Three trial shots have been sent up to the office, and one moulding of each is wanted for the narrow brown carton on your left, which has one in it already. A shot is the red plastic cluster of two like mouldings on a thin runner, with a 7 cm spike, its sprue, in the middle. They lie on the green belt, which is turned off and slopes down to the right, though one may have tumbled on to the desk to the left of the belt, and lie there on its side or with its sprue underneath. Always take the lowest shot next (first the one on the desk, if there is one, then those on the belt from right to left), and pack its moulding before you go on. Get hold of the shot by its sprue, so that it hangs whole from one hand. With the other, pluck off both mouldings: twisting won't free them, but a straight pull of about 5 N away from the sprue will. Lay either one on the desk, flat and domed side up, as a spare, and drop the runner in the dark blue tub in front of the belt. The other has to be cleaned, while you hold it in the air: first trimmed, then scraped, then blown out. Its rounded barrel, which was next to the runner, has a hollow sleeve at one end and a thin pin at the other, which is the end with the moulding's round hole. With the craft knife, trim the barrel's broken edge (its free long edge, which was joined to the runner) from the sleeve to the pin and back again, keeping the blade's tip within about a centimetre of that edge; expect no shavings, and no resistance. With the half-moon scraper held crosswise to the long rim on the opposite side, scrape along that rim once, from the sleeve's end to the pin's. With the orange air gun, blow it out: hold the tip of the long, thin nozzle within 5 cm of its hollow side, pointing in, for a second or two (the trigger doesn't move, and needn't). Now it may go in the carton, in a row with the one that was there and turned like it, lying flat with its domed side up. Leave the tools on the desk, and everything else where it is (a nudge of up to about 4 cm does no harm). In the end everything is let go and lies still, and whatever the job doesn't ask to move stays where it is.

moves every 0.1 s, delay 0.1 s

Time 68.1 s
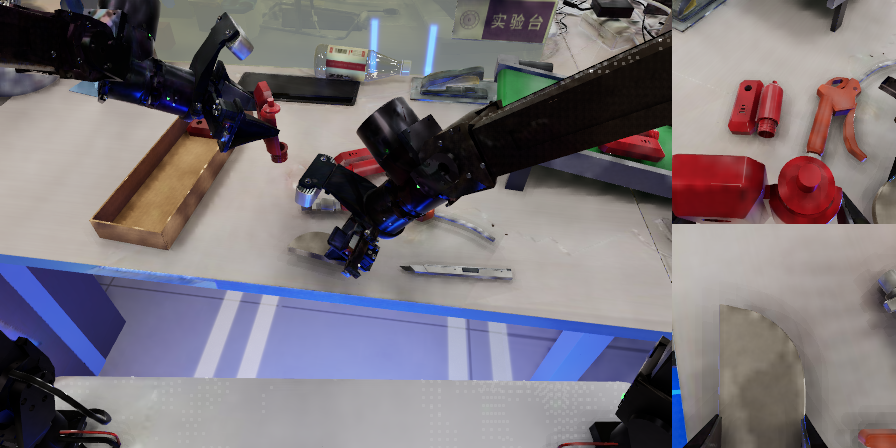C547 R496617345444580521536501593039 L474583377577554533540500408067

R500513504
R501508502
R502505502
R502505501
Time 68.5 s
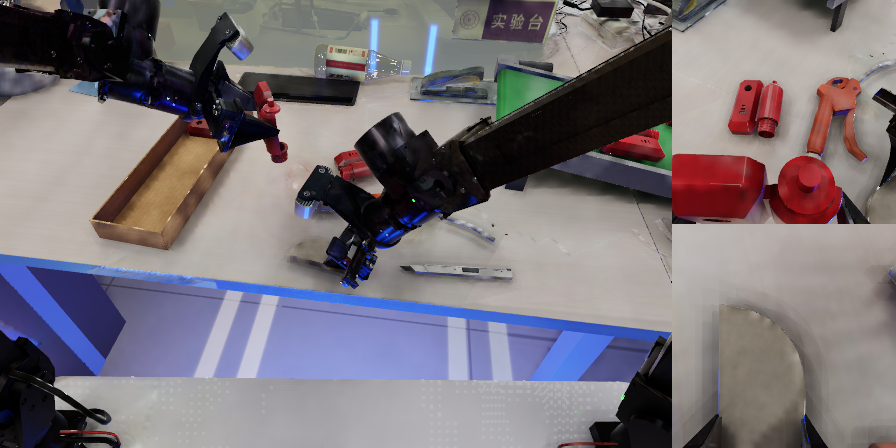C547 R496621346444580522536500593039 L474583377577554533540500408067

R502506501
R502506501
R502504500
R501502500
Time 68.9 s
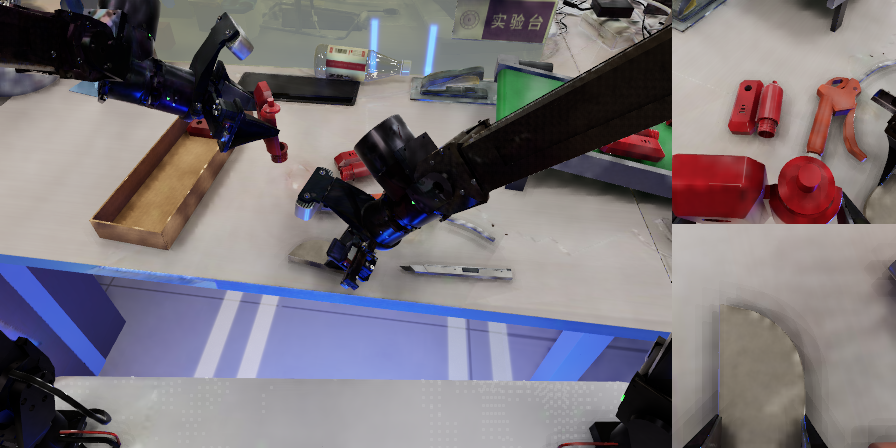C547 R496621346444580522536499593039 L474583377577554533540500408067

hold
hold
R501501500500500500528
R501501500500500500528
R501501500499500500525
